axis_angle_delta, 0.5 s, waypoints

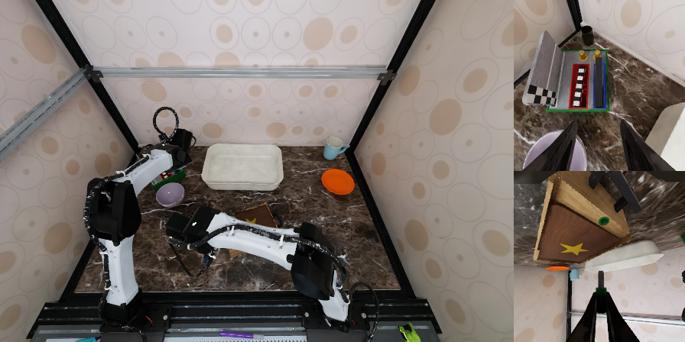R 252 22 172, 67 -24 -70, 44 89 11, 13. L 537 285 134, 54 44 -72, 62 -78 -1, 56. Camera -58 -53 795, 64 -2 -77, -1 -100 1

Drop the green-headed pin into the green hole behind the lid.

right position: -1.4 2.5 -2.9; rotation: -0.77 -0.22 0.60 9.8; gripper: 0.0
left gripper: 5.6
